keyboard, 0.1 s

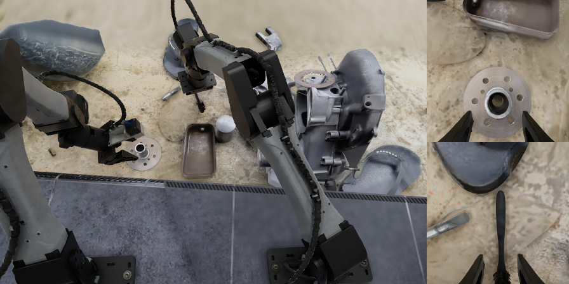R -33 735 515, -8 97 23, 95 0 32, 40. L -205 726 306, 62 78 11, 20 -2 -98, 57. Camera 775, 3 91 41, 100 -3 0

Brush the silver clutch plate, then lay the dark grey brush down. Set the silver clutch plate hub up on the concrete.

R> a1 f3 w1 x1 L> d2 f3 x1
